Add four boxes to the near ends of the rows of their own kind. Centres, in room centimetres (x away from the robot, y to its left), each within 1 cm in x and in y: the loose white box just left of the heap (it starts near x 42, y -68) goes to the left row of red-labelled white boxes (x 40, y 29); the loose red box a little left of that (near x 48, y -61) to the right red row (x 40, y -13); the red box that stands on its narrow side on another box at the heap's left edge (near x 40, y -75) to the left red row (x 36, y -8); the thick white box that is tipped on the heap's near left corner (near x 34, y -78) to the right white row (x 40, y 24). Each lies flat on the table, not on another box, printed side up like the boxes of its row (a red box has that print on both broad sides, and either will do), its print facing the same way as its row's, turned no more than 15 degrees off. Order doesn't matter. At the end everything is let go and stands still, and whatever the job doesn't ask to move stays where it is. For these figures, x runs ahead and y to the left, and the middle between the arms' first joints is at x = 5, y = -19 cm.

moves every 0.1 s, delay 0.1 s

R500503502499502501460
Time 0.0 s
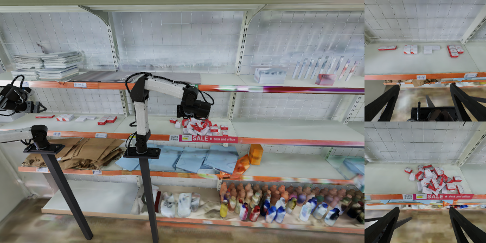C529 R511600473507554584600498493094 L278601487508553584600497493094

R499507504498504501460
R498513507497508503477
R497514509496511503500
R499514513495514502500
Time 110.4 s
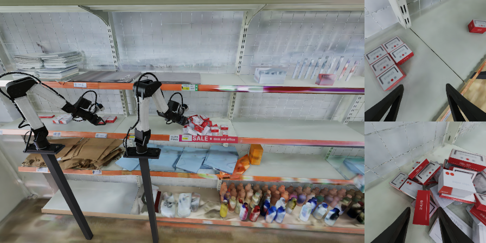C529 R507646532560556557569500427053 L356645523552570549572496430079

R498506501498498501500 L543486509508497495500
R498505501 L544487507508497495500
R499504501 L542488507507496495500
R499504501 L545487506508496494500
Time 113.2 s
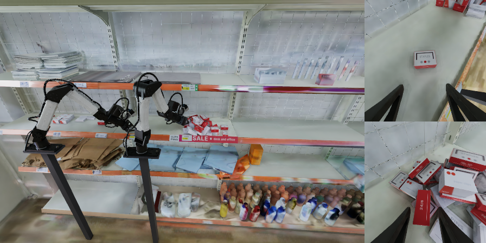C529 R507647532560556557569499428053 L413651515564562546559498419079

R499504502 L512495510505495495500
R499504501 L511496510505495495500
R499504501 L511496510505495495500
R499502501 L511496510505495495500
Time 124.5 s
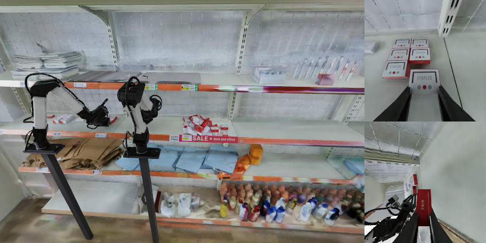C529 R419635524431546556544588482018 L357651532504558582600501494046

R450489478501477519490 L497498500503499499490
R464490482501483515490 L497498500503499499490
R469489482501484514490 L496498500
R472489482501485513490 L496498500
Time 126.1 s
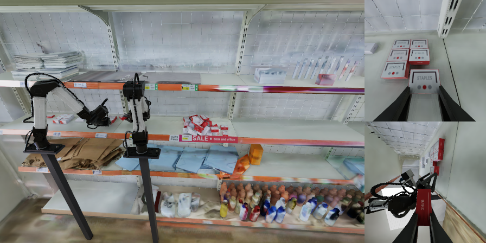C529 R395629516405522524523597500018 L357650532505557582600500494047

R495497489499495503490 L495499499
R496498489498496503490 L495499499
R497498489498496503490 L496499500
R497499489498496503490 L497497500
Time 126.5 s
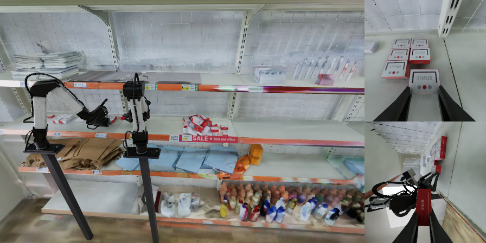C529 R394629516405522523522597500018 L357651532505557582600500494047

R497499489499496503490 L497497501
R497499490499496502490 L497497500
R497499490498497502490 L497497500
R497499490498497502490 L497497500
R497499490498497502490 L497497500
R497499490498497502490 L497497500
R497499490498497502490 L497497500
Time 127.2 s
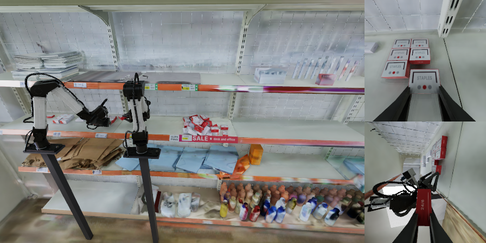C529 R394629516405521523522598500018 L356651532505557582600500494047

R498499490498497502490 L498497501
R499499492499497502490 L500497501
R499499495 L501497501
R499499496 L501497500
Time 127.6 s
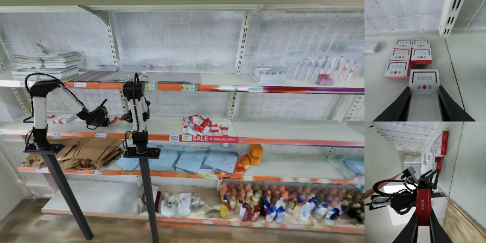C529 R394629514404520520521598499018 L356651532504556583600501495047

R500499497 L500497500
R500499497 L500497500
R500499497 L500498500
R500499498 L501497500
R500500498 L501497500
R500500498 L501497500
R500499498 L500497500
R500500498 L501498500
R500500498 L500498500
R500499498 L499501505
R500500498 L498505510
R500500498 L497507512
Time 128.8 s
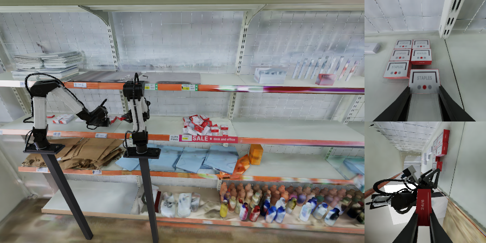C529 R394629514404520520520598499018 L356650533504555583600500495047

R500499498 L496510511
R500500498 L498510509
R500500498 L501508505
R500500498 L502508505499502498490
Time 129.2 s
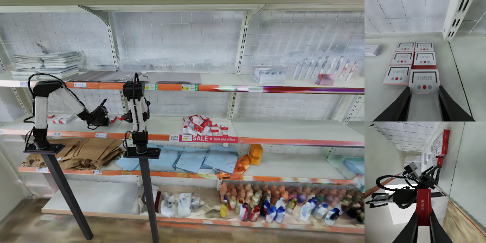C529 R394629514404520520520598499018 L354652536502554584600501497047

R500500498 L502509505498502498490
R500500498 L502510504498502498490
R500500498 L503510504498503499490
R500499498 L504509502497503499490
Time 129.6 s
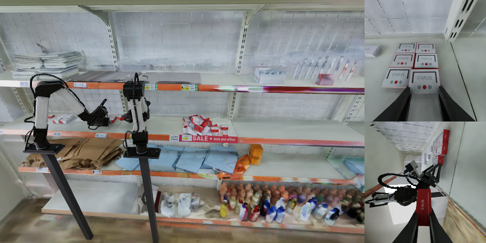C529 R394629514404520520520598499018 L353653538502553585600501497047

R500500498 L504508501497503499490
R500500498 L504507500497503498490
L504506500497503498490
L504507500497503498490
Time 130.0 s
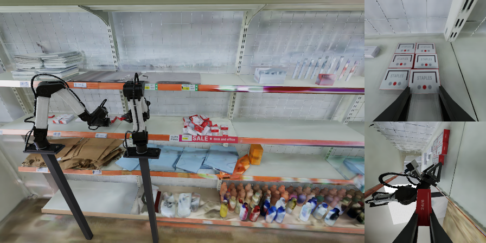C529 R394629514404520520520598499018 L354653538502553585600501497047

L503507499497503499490
L503507499497503499490
L503507499497502499490
L503507499497502499490
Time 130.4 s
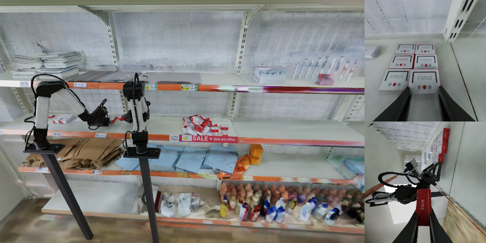C529 R394629514404520519520598499018 L354653538502553585600501497047

L503507499497502499490
L503507499497502499490
L503507499497502499490
L503507499497502499490
L503506499497502498490
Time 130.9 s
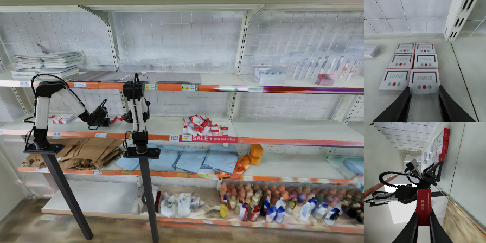C529 R394629514404520519520598500018 L354654538503554584600501496047

L503503500498502498490
L502501500
L502500499
hold
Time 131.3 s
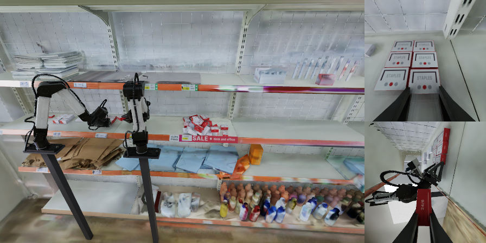C529 R394629514404520519520598500018 L354655538504555584600500495047

hold
hold
L501500499500500500514
L501500500500500500513
L501500500500500500512
